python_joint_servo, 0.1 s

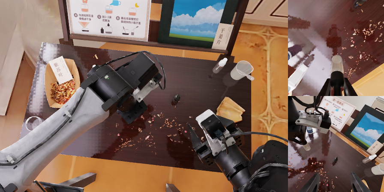R joints -13 48 48 -39 -39 -41, 267 -179 233, 72 49 -50, 64 -75 18, 53. L joints -36 107 95 -71 4 4, 300 1 129, 6 -11 -99, -65 -76 4, 22. Camera 179 -53 760, 24 3 -97, 14 -99 0
right.servo_j([-0.234, 0.843, 0.829, -0.686, -0.686, -0.720])
right.gripper.move(0.053)
left.servo_j([-0.628, 1.866, 1.664, -1.247, 0.062, 0.064])
left.gripper.move(0.022)

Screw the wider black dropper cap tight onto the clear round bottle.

right.servo_j([-0.335, 0.993, 1.038, -1.069, -0.627, -0.856])
right.gripper.move(0.054)
left.servo_j([-0.684, 1.942, 1.619, -1.243, -0.041, -0.178])
left.gripper.move(0.016)
